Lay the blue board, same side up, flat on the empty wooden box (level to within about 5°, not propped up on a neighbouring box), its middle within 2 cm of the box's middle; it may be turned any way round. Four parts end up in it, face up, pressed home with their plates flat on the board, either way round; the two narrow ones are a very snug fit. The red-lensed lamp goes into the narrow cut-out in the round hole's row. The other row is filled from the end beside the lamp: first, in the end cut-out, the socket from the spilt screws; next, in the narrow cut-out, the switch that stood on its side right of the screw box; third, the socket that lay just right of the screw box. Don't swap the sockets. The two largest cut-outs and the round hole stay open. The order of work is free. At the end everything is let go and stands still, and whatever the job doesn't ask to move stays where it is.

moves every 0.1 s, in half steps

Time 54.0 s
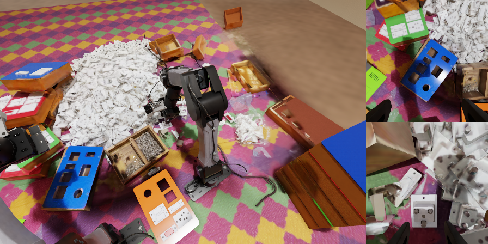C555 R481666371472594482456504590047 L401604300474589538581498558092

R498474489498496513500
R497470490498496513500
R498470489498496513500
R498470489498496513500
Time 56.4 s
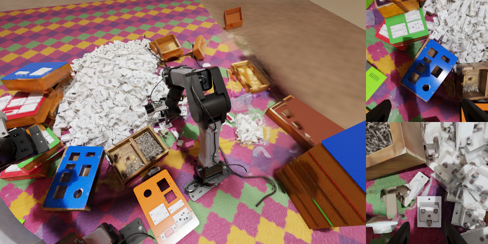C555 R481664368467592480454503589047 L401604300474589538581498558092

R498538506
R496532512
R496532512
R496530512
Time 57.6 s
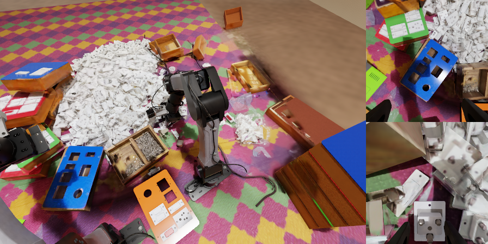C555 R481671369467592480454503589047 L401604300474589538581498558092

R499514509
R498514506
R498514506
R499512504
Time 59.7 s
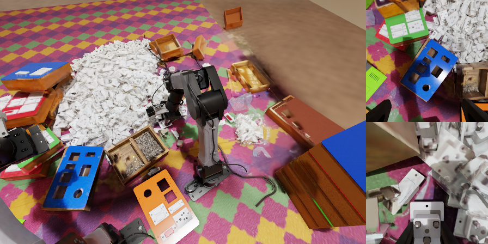C555 R481670370466592480454503589033 L401604300474589538581498558092

R492400504502508504490
R491388506504512505490
R477402515505526511490
R468426514504540515490
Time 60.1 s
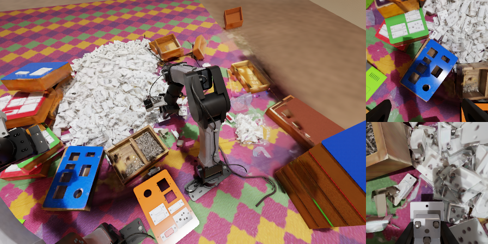C555 R479660373463591484459499591033 L401604300474589538581498558092

R458448516501550518490
R450458528503554522490
R444464533504556528490 L510508520507496488490
R437462536505554531490 L520518540514492473490
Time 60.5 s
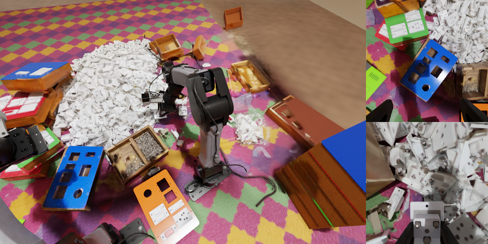C555 R475658376453588492483500598033 L401604300475589539581497559085

R432456535506552536490 L531524560521488461495
R430450538506552539490 L537530572524488453500
R430442538505550544490 L542530575524486451500
R430436538503548547490 L544526575525486449500
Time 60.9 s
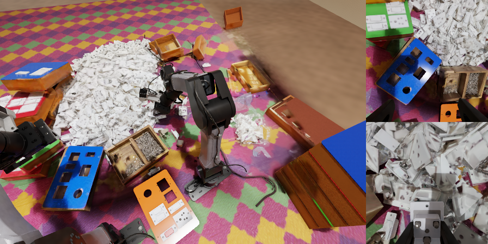C555 R468658378442581502507503600033 L406608308490589545574476563082

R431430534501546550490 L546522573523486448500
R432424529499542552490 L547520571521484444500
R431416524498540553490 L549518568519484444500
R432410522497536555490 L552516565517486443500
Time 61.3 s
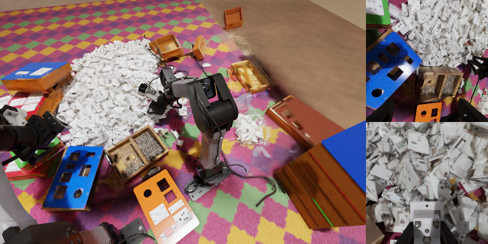C555 R462656380430570510527513596033 L412612317507585552560455566082

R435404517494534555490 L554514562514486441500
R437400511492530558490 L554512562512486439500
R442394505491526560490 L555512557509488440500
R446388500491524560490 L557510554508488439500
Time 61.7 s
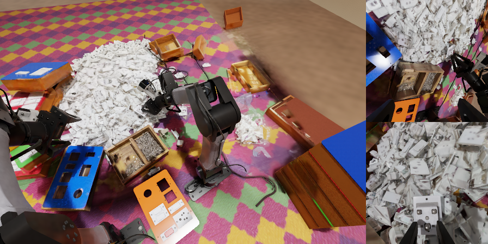C555 R457652380420558515537527589026 L418614324522580556544440567082

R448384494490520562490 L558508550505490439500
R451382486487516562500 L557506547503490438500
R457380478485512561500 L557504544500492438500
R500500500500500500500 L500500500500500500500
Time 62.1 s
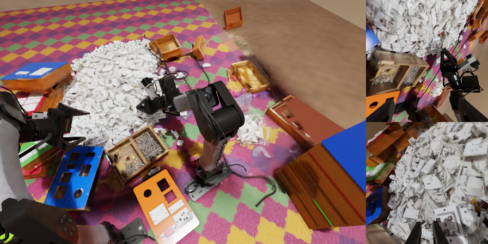C555 R452646376410541517537548579017 L425616330539571559522431569082

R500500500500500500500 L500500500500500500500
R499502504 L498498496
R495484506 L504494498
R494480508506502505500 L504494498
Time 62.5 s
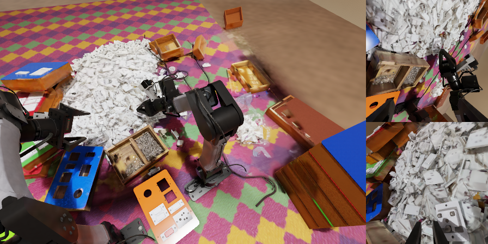C555 R453648375411543515537549579017 L425616330539572558523432570082

R494480508506502505500 L504494498
R490482517510502490531 L504494498
R484484525512500477531 L504494498
R484484528515502476516 L504494498
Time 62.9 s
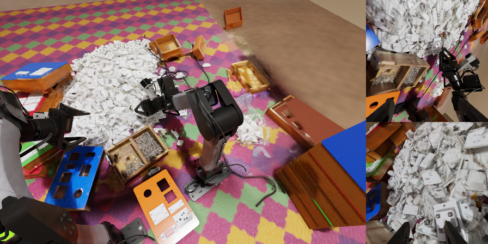C555 R452647377413547515539547579047 L425616330539572558523432570082

R486488529516500467500 L504494498
R491504519514498458500 L504494498
R493504520514498451500 L503494500
R497504518516496447500 L503494500
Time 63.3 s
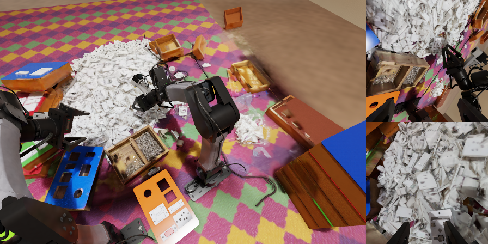C555 R450646379420558515543538582047 L425616330539572558523432570082

R505506514516494445500 L503494500
R510508510515494442500 L503494500
R514508508515492442500 L503496500
R516504505515492442500
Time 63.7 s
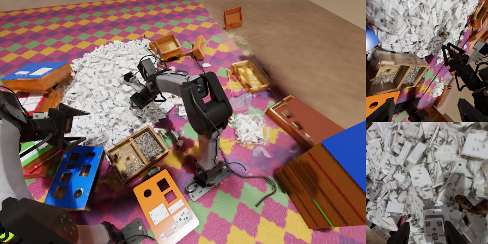C555 R449646381437576515546521586047 L425616330538572558523432569082

R519502504515492442500
R521500505515490442500
R521498505515490442500
R522496507517490443500
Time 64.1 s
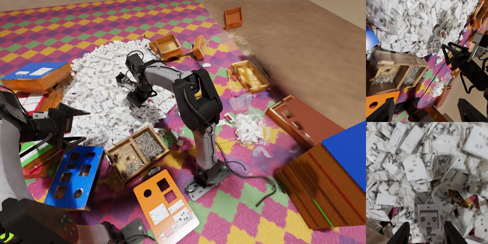C555 R449646381456589516544506589047 L425616330538571558523431569082

R523496502513492455500
R523496502511496468500
R520496503510500480500
R512494507509500487500
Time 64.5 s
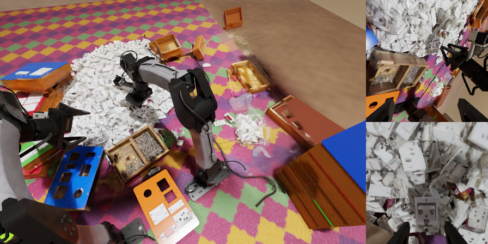C555 R451647381467593515542500591047 L425615330539571559523431569082

R506490509509500491500
R501490508509500491500
R500488507509500494500
R496492505507500498500
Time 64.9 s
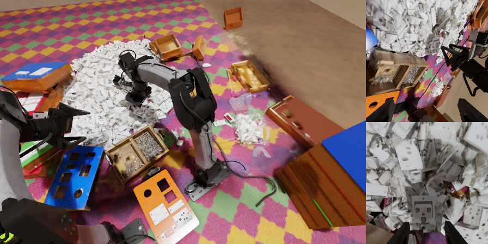C555 R451646381470594518542496591047 L425615330539571559523431569082

hold
hold
hold
hold
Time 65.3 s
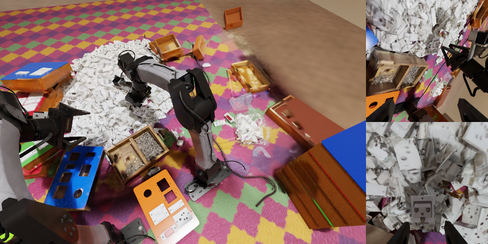C555 R452646381471594519542494591047 L425615330539571559523431569082

hold
R498508499497498500500
R498518496
R499526494494496501500
R499536492493496500500
R499546492493498500500
R500552493493498500500
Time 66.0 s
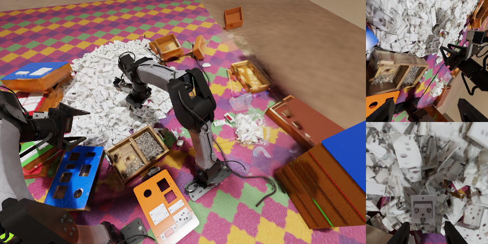C555 R452648381472594518541494591047 L425615330539571559523431569082

R498544496
R496536499
R493532500
R494534498
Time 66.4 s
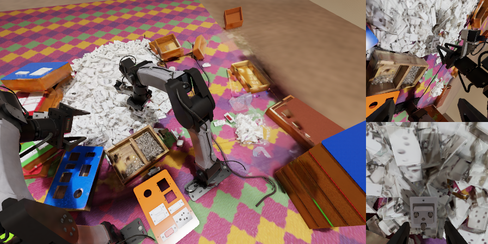C555 R452652381473595517540495591047 L425615330539571559523431569082

R497532498
R497534498
R497534498
R497534498
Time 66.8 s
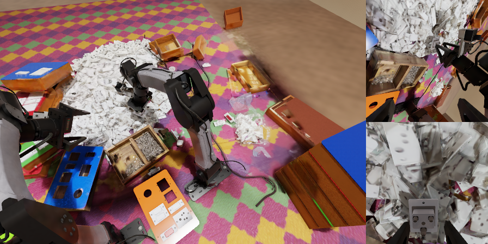C555 R452655381473595517540495591047 L425615330539571559523431569082

R498530496
R498524496
R498520496
R498518496
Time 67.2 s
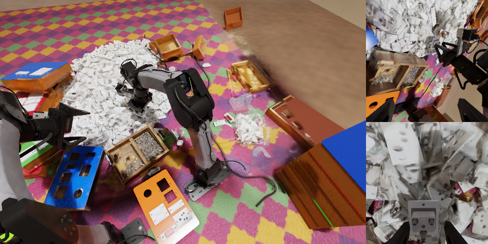C555 R452656381473595518540495591047 L425615330539571559523431569082

R498518496
R498516496
R497510498
R497504498
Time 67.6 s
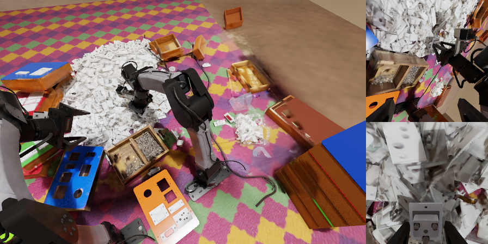C555 R452658380472595516540496592047 L425615330539571559523431569082

hold
hold
hold
hold
hold
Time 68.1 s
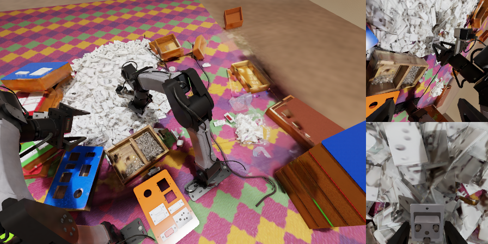C555 R451658380471594516540497592047 L425615330539571559523431569082

R503500500501500498469
R502500501501500498469
R502500501501500498484
R502500501501500498485
R502500501501500498485
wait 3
R503470502
R503440502
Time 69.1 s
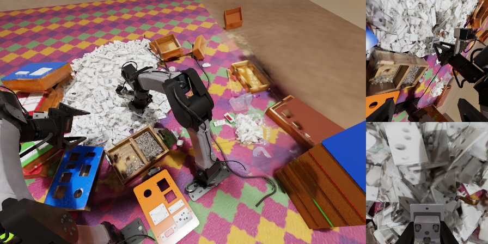C555 R451658380472595515539497592033 L425615330539571559523431569082

R498412503500504503490
R494390505501506508490
R497396500499508509490
R490414497496516519490
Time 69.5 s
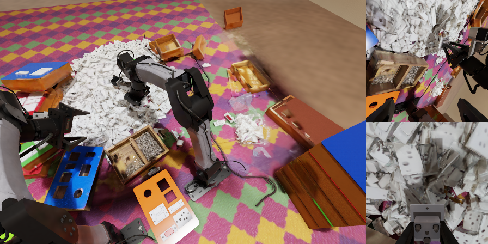C555 R449646383469593518540496592033 L425615330539571559523431569082

R478428496492522531490
R468440499489528542490
R460436508491530553490
R456434513493532560490
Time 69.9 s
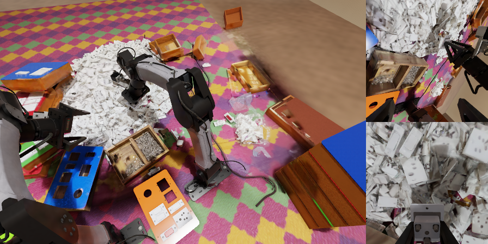C555 R446644382460590516549507587033 L425615330539571559523431569082

R454430516494532562490
R450424518493528567490
R447418518495526568490
R451414516494524570490
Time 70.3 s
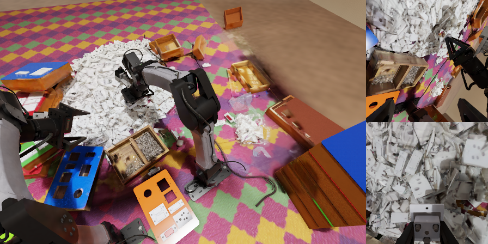C555 R442644383445582517557522579033 L425616330539571559523431569082

R453408513492522571490
R459400509491518573490
R461394506491516573490
R467388501491512573490
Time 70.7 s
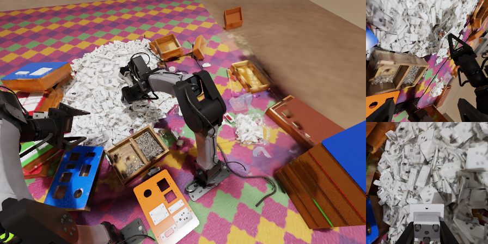C555 R438642383429568518557542570033 L425616330539571559523431569082

R469384495491508573490
R477380488490502572490 L513502509499498484500
R483378483490500572490 L526502519498496472500
R491376471490494572490 L536504526496492458500
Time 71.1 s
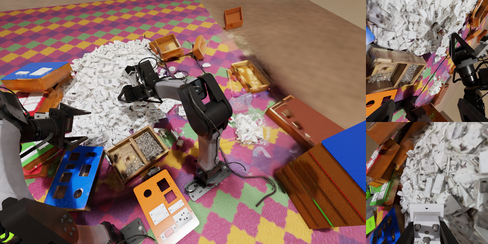C555 R436637381415550516548562562033 L426615330541570559520430569082

R498374462488490571490 L541504532494492451500
R509372450488484571490 L544504535492492447500
R517372440489480569490 L544502535491492444500
R526376430491476563490 L544500532490492443500
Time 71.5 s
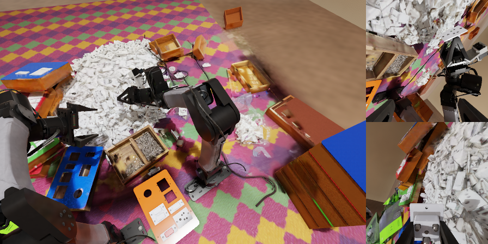C555 R438630373404525508526582552033 L433616334555560558500430572082

R531380424493472560490 L544498532488494442500
R537388418497470552490 L543496529487494443500
R543396415497468548490 L543494526485496442500
R544408416500468540490 L539494524485498447500
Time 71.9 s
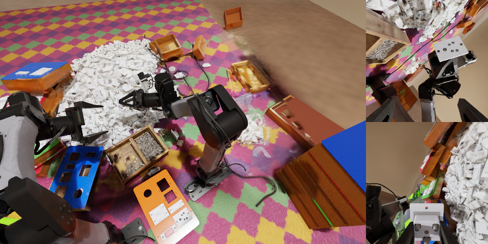C555 R443624364400508498506589545033 L439616337565550557484435574082

R541418424504472532490 L533492522484498451500
R537428433506474526490 L530494517485498457500
R525434452509482521490 L522496511489500467500
R525444459510484517490 L519498509490500470500
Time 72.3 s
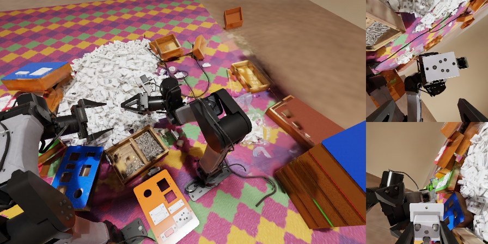C555 R447619355401497488492591542033 L443615339573540556472443577082

R524452463509488514490 L517498510490500473500
R524458463509488511490 L517502510489500475500
R522460467509490511490 L516502509489502477500
R521460471509492511490 L513502509491502479500
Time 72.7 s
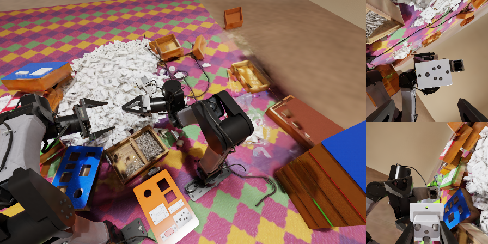C555 R449618351402494483487590541033 L444614339575536555468447578082

R520464473507492510490 L513502509490502480500
R520464473507492510490 L514500508490502480500
R519464474509492509490 L515500506490502480500
R517464480509494509490 L511500505490500483500
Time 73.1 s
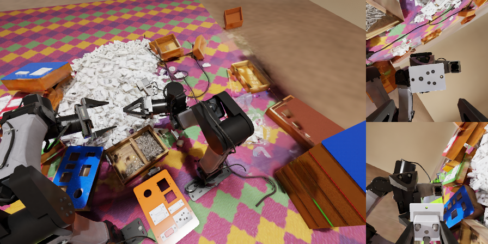C555 R451617348402492479484591539033 L445614340577533554465450579082

R513466485509496509490 L508502506492500484500
R511468488510498507490 L508504506492500487500
R510470490508498506490 L506504505494502488500
R511472491508500506490 L508504503494502491500
